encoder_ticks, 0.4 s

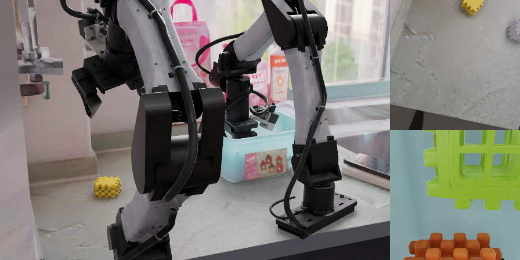R joints -17 106 70 -49 3 92, 328 -340 42, 6 -8 -100, -95 31 -8, 54. L joints -24 44 78 -87 0 -19, 133 172 304, 56 -25 -79, -15 -97 20, 92. Camera -646 738 558, 69 -66 -30, -69 -72 0
1857,3256,2840,1486,2088,3091,54,1774,2547,2937,1061,2050,1834,92

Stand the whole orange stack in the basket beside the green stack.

1859,3280,2817,1492,2089,3087,44,1774,2547,2937,1061,2050,1834,92
